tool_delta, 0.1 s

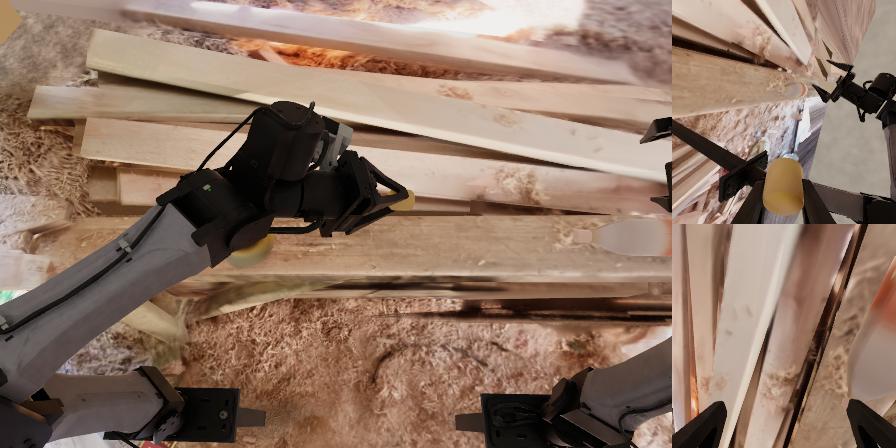R 468 619 363, -6 92 38, 13 39 -91, 89. L 46 514 267, 84 51 19, 49 -86 15, 27. Camera 763, -5 91 41, 100 5 0

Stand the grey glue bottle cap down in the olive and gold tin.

R527527503490490506501 L498500495495509486490
